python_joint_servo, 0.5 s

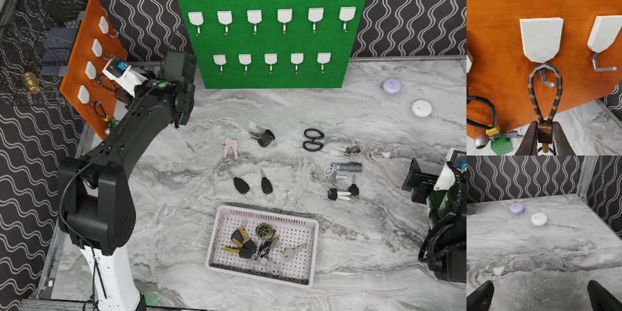R joints -2 90 14 57 6 5, 364 -343 88, 93 -16 -33, -18 -98 -4, 90. L joints -13 118 97 -39 -71 -62, 479 366 220, 34 90 -27, 94 -34 4, 14. Camera -3 -1 868, 44 13 -89, 7 -99 -11
right.servo_j([-0.040, 1.567, 0.243, 0.992, 0.110, 0.083])
right.gripper.move(0.090)
left.servo_j([-0.227, 2.052, 1.693, -0.688, -1.234, -1.077])
left.gripper.move(0.014)

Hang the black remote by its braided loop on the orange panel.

left.servo_j([-0.227, 2.095, 1.720, -0.728, -1.233, -1.108])
left.gripper.move(0.010)
